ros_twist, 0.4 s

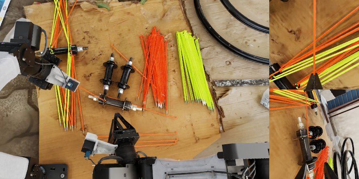R 154 104 81, 92 24 -30, 36 -32 87, 30. L 310 290 57, 16 -24 -96, -82 51 -26, 2. Camera 4 54 802, 32 -1 -95, -3 -100 0

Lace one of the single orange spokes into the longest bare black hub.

right_twist: {linear: {x: 0.000, y: 0.000, z: 0.000}, angular: {x: 0.00, y: 0.00, z: 0.00}}
right_gripper: {position: 0.030}
left_twist: {linear: {x: 0.007, y: 0.011, z: 0.001}, angular: {x: 0.00, y: 0.00, z: 0.00}}
left_gripper: {position: 0.000}
